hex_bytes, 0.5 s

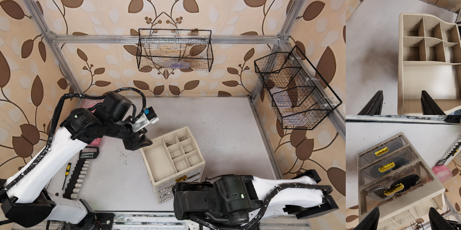R 33 613 184, -39 80 45, -92 -37 -13, 70. L -101 561 353, 57 78 25, 41 -1 -91, 52. Camera 883, -1 78 63, 100 1 0

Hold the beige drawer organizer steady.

96D74A8FB8E279951540180080080080080080072F
